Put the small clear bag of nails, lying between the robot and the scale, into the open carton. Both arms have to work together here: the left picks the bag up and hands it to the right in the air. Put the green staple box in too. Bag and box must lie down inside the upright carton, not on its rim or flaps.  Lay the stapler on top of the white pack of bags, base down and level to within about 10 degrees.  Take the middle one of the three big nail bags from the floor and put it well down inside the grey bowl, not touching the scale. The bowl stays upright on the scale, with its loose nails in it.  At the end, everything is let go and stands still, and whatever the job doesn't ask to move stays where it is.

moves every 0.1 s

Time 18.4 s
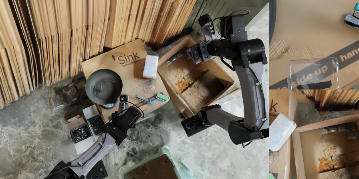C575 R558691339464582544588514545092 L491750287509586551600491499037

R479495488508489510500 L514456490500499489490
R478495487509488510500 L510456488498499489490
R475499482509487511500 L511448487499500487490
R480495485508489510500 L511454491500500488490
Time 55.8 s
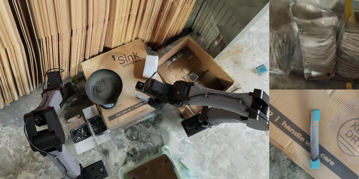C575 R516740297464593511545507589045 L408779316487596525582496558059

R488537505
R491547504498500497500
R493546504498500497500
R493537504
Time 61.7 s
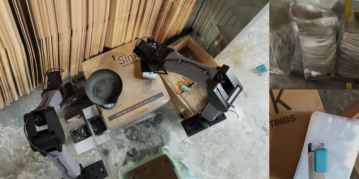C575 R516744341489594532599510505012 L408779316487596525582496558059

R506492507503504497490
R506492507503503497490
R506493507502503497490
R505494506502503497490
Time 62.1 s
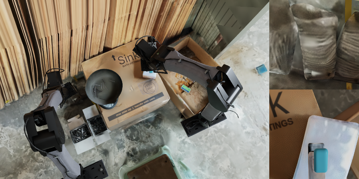C575 R517742342491594534600509504012 L408779316487596525582496558059

R504496503501502498490
R503500500
R502501499
hold
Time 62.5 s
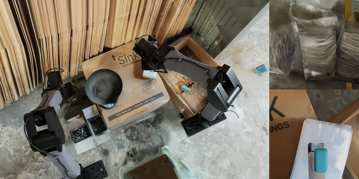C575 R518742343493594534600507502012 L408779316487596525582496558059

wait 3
R501507502
R502513503
R504518504
R503520502
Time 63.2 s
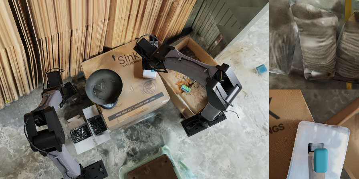C575 R520744344494594534600506500012 L408779316487596525582496558059

R501519501
R498516501
R498515501
R499515501
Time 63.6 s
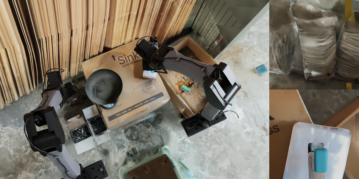C575 R520747344494594534600506500012 L408779316487596525582496558059

R499516500
R499514500
R499511500501497501490
R499508500501497500490
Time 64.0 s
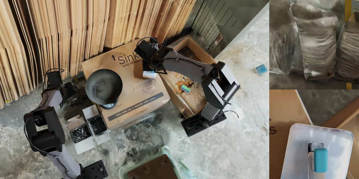C575 R520750345494594534600506499012 L408779316487596525582496558059

R499506499500497500490
R499506499500497500490
R499506499500497500490
R499505499
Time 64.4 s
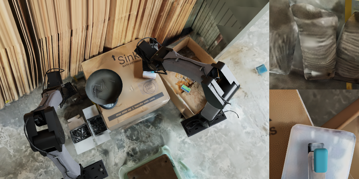C575 R520751345494594534600506501012 L408779316487596525582496558059

R500504499
R499502499
hold
hold
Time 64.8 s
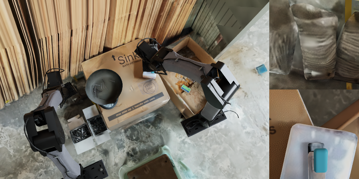C575 R520751345494594535600506502012 L408779316487596525582496558059

hold
hold
R500500499500500501527
R500500499500500501527
R499500499500500500519
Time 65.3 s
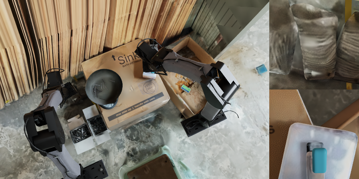C575 R520752344494594534600506502037 L408779316487596525582496558059

R499498500
R499497500
R499497500
R499487500 L501513503
R499476500 L501525505
R500465500 L502540508500501500500
R502457499 L503552509
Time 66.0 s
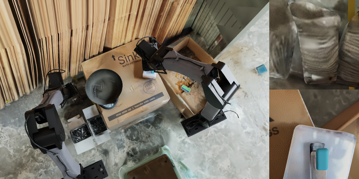C575 R519748345494594534600506502037 L409786315488596523582497558059

R506457497 L503549511501502500500
R513454494500500501508 L501541517503502500500
R518452492500500500508 L499533522505502501500
R518459493499500500505 L499525521505502501500
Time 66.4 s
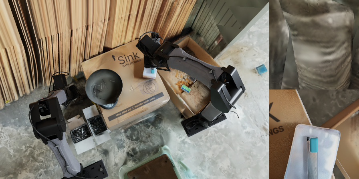C575 R521737345493593536600507502045 L409798317488597522582497557059

R520463492499500500509 L499525515504502501500
R520469491499499500508 L500524512503502501500
R520471490 L500524511503502501500
R517472492 L500523510
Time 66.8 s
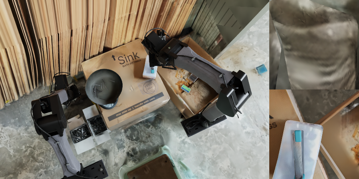C575 R527730343494593535600506501053 L408803319488596523582497557059

R514474493499499501507 L500520509
R512477494499499501507 L500517509
R510479494 L500515508
R509480494 L500515507
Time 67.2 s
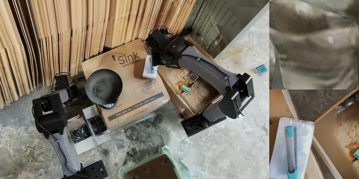C575 R530727343494594534600505502060 L408806320488596524582496557059

R509480494 L500516506
R509480495 L500516505
R508480495 L501516504
R506482496 L501514504
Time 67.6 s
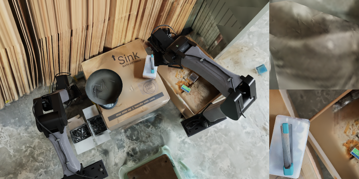C575 R532725342494594534600505502060 L408807320488596525582496557059

R504484497 L501512504
R503486497 L501511503
R502486497 L501510503
R502486497 L501510503
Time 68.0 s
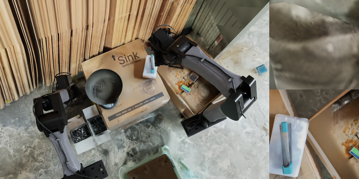C575 R532725342495594533600505502060 L408808321488596525582496556059

R502486498 L501509502
R502488498 L501505502
R502493499 L501503501
R501498499 L501502501
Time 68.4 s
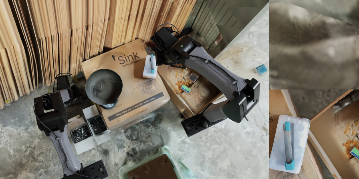C575 R532721341492593535600507502060 L408810321487596525583496556059

hold
hold
hold
hold
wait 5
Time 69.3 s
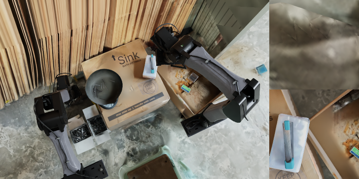C575 R532721341492594534600507502060 L408810321487596525583496556059

L501500500500500500460
L501500500500500500460
L501500500500500499460
L501500501500500499460
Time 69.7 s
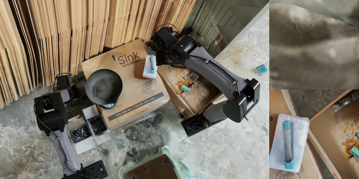C575 R532721341492594534600507502060 L407810321487596525583497556054

L502500501500500499460
L502500501500500499460
L501500500
hold
L502490500
L502479499
L503467498
L503454497
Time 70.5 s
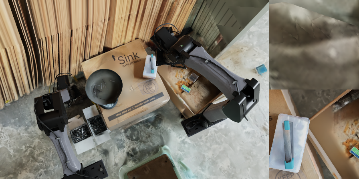C575 R532721341493594534600507502060 L408810320488596524583497556053

L503436496
L500422498
L497409500505498502460
L494426503506498503460
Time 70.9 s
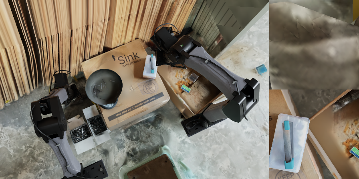C575 R532721341493594534600507502060 L411795319490597522584496555051

L497427496504498502460
L500427487502498502490
L503419477
L501430483502498502490
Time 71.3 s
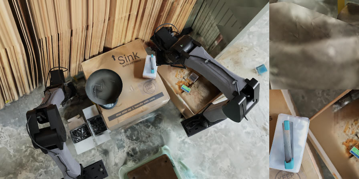C575 R532721341493594534600507502060 L412778316490597523584496554050

L499426487503498502490
L499425485503497502490
L500416482501497501490
L499426490503497502490
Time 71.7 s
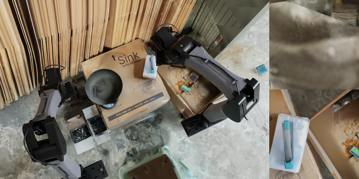C575 R532721341493594534600507502060 L414763312490597520584497554050

L498419495506498503490
L500416494506498503490
L503408488504497502490
L501423490505497502490
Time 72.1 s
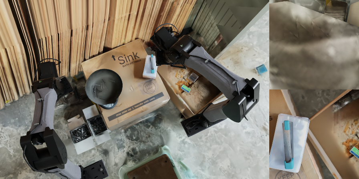C575 R532721341493594534600507502060 L415746312490597522585497553050

L516429490505497503490
L531437487503497502490
L542451489502497502490
L541459493505496503490
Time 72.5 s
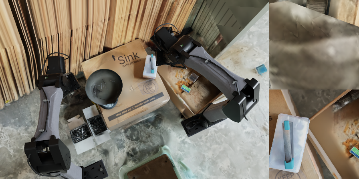C575 R532721341493594534600507502060 L429736312493598520586496550050

L534467494506493504490
L514470494506492505490
L512473496507491505490
L516476498507492505490
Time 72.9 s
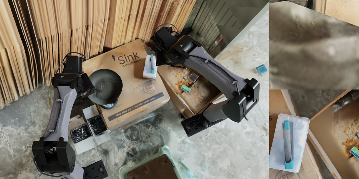C575 R532721341493594534600507502060 L441736312493598519586496551050

L523479500508492505490
L517479500507494504490
L517483502507494504490
L514485504507493504490
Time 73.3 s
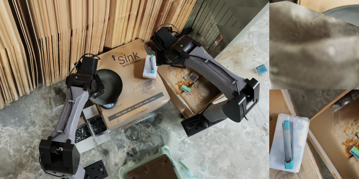C575 R532721341493594534600507502060 L452736311493598520586496550050

L514487506507492505490
L515489508507493505490
L507488509507494504490
L501485510507494504490
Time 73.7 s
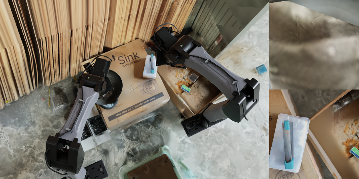C575 R532721341493594534600507502060 L461738310492598519586497551050

L498483511508493504490
L498483512508494504490
L499484510508495504490
L498484509507495504490
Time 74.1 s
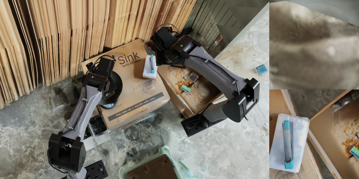C575 R532721341493594534600507502060 L464739311492598519585497552050

L497484510508495504490
L496483511508495504490
L496483510508495505490
L494483511508496504490
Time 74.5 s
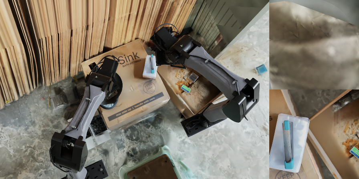C575 R532721341493594534600507502060 L467739311492598519585497552050

L492482510508496504490
L489482510508495504490
L488481510508495504490
L488481510508496504490
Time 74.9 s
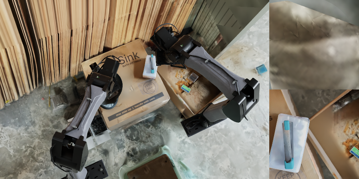C575 R532721341493594534600507502060 L467739311491598519585497553050

L488481510508496504490
L489483509507497504490
L492485507506497503490
L495487505505498501490
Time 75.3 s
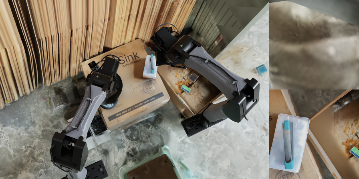C575 R532721341493594534600507502060 L465737313487597522584499555050

L497489502504499500490
L498490501
L499491501
L499494500
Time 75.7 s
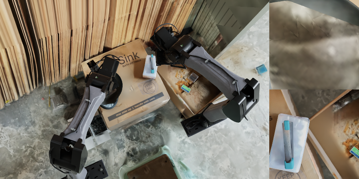C575 R532721341493594534600507502060 L465735314487596525584497555050

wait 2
L499503500
L499503500
L500503499
L499503499
L499503499
L499503499
L500503499
L500503498
L501503498
L498516499
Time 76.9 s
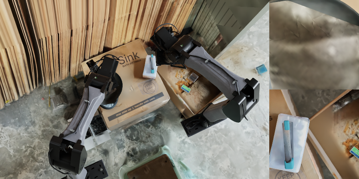C575 R532721341493594534600507502060 L465734314487596526583496555050

L495527499
L495525499
L497524500
L501521504
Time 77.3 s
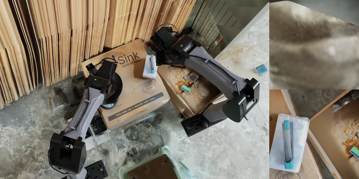C575 R532721341493594534600507502060 L463742313487596525583497556050

L502524504
L502520502
L502519503
L502519503
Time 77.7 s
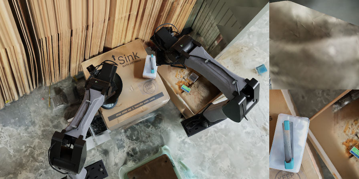C575 R532721341493594534600507502060 L463745313487596527583495556050

L501520501
L501521500497502501490
L501522499497502501490
L501523499497502501490
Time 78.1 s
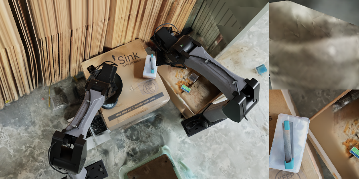C575 R532721341493594534600507502060 L463747314488595528583494556050

L501525498496502501490
L501523498496502501490
L501520499496502501490
L501518499496502501490
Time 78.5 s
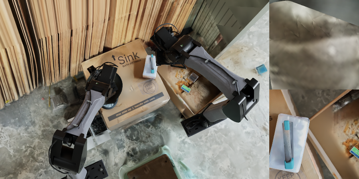C575 R532721341493594534600507502060 L463749314488595529583494556050

L501518498496502501490
L500518497495501501490
L500518497495501501490
L500515496496501501490
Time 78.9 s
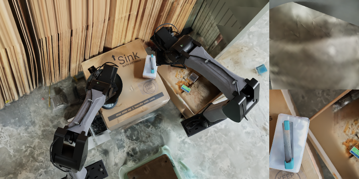C575 R532721341493594534600507502060 L463752314487596527583495556050

L500508497
L501503498
L501502498
L500502498
L500502498
L500502498
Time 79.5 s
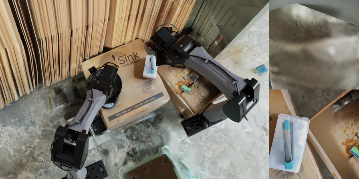C575 R532721341493594534600507502060 L463753314487596526583496555050

L500502498
L500501498
L500501498
L500501498
L500501498
L500501498499500500514
L500501498499500500512
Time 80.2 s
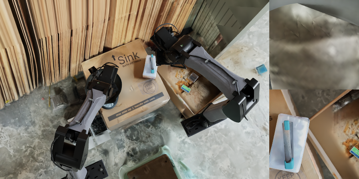C575 R532721341493594534600507502060 L463753314487596526583496555056

L500501498499500500510
hold
L500501498
L500501498
L500487498
L500472498
